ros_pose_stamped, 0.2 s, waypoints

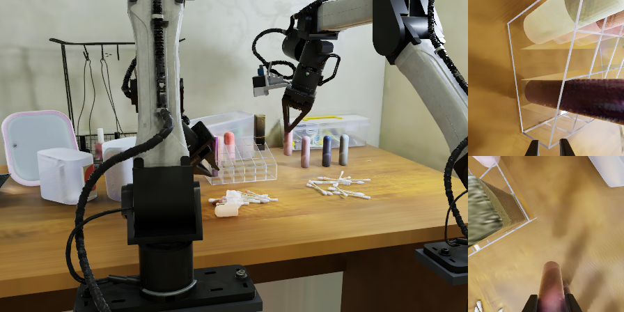R 492 -93 102, 15 27 -95, 90 -44 2, 20. L 398 106 38, 41 -61 -68, -7 -76 64, 15. Camera -484 261 292, 94 -22 -25, -22 -97 0
right_pose: {position: {x: 0.4918, y: -0.0929, z: 0.1017}, orientation: {x: -0.837, y: -0.524, z: -0.137, w: 0.076}}
right_gripper: {position: 0.0195}
left_pose: {position: {x: 0.3977, y: 0.1065, z: 0.0377}, orientation: {x: 0.915, y: 0.040, z: 0.207, w: 0.343}}
left_gripper: {position: 0.0152}

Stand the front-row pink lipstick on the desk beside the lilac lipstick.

right_pose: {position: {x: 0.4874, y: -0.0996, z: 0.0696}, orientation: {x: -0.843, y: -0.518, z: -0.116, w: 0.083}}
right_gripper: {position: 0.0154}
left_pose: {position: {x: 0.3987, y: 0.1064, z: 0.0377}, orientation: {x: 0.916, y: 0.041, z: 0.205, w: 0.343}}
left_gripper: {position: 0.0137}
